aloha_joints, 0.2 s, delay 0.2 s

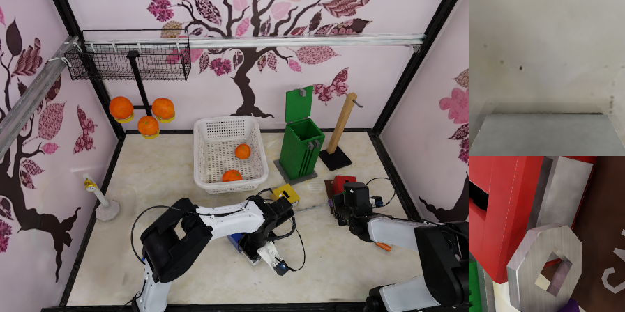R joints 7 84 26 13 9 83, 348 -284 52, 73 -7 -68, -68 -21 -70, 24. L joints -57 111 74 -52 2 86, 186 8 34, -2 -2 -100, -61 79 0, 35. Camera -139 77 873, 65 -1 -76, -2 -100 -1
[-0.993, 1.946, 1.299, -0.914, 0.041, 1.498, 0.37, 0.125, 1.460, 0.462, 0.235, 0.164, 1.450, 0.25]

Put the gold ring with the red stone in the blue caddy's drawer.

[-0.986, 1.908, 1.375, -1.041, 0.044, 1.514, 0.54, 0.125, 1.460, 0.462, 0.235, 0.164, 1.450, 0.00]
